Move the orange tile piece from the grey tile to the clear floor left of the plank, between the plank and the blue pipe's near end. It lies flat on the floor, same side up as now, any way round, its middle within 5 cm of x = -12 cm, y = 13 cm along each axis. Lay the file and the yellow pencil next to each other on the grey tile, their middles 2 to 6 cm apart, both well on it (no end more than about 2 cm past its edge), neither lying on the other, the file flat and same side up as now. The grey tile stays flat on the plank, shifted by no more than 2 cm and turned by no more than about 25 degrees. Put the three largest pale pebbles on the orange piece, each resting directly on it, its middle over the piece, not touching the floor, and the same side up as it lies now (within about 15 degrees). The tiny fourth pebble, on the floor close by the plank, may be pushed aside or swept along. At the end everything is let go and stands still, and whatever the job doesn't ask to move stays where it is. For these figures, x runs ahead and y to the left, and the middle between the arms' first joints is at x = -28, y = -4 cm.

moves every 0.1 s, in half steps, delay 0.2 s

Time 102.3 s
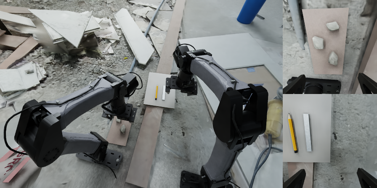C554 R543652361501598517599501486092 L475661331499600499598501480091

R542454495518506491500 L493476498
R540456495516506491500 L493476498
R540456495516506491500 L493476498
R540454495517506493500 L495476497
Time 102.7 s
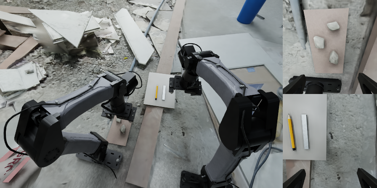C554 R546649359501598521599502487092 L474661331499600499598501480091

R538456496517506493500 L496480499
R533458499517506493500 L497486497
R525460501514506492500 L497494497
R524462504512506492500
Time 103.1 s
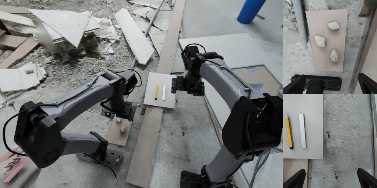C554 R548648358501597523599502487092 L474658331499600499598501479091

R524462504512506492500
R524462504512506492500
R521464502513506494500
R518474503509506495500
